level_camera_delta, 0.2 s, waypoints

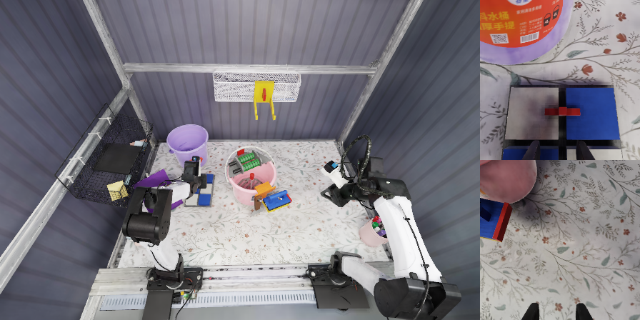R 334 647 387, -35 81 46, 82 3 58, 28. L -199 811 560, -1 73 68, 100 1 0, 29. Camera 878, 1 76 64, 100 -1 0

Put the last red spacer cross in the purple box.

R500500500500499501501 L505510524505502499499
